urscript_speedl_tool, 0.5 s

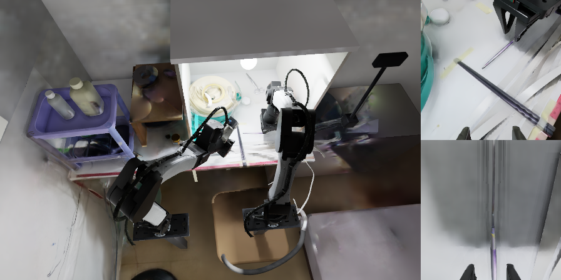R 227 904 558, -8 100 1, -3 1 -100, 28. L 61 824 462, 55 63 55, 70 0 -71, 36. Camera 938, -2 87 49, 100 2 0

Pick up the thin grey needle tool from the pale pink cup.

speedl(in_tool([0.003, 0.000, 0.023, 0.00, -0.01, 0.00]), a=5) # right
rq_move(180) # right
speedl(in_tool([0.000, 0.000, 0.000, 0.00, 0.00, 0.00]), a=5) # left
rq_move(159) # left
